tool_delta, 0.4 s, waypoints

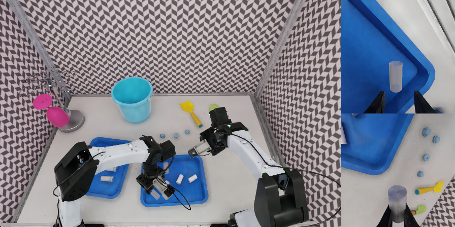R 136 750 444, -27 90 34, -50 -43 75, 16. L -88 830 283, -2 96 -28, -64 -22 -73, 41. Camera 881, -1 77 64, 100 1 0

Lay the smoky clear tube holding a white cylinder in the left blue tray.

R500500500500500500498 L499492514502500500501
